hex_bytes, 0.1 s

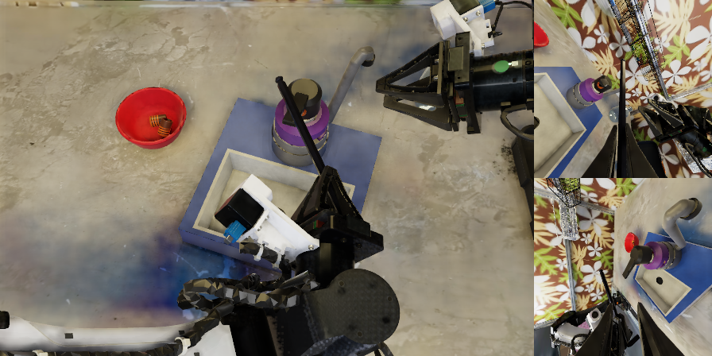R 139 459 356, -88 43 20, 45 89 5, 30. L 66 485 261, 9 8 99, 52 -85 2, 10. Camera 696, 0 88 48, 100 0 0

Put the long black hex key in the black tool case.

7E38008208B57EE826ADA7CE82F83C7CF82571BFFF
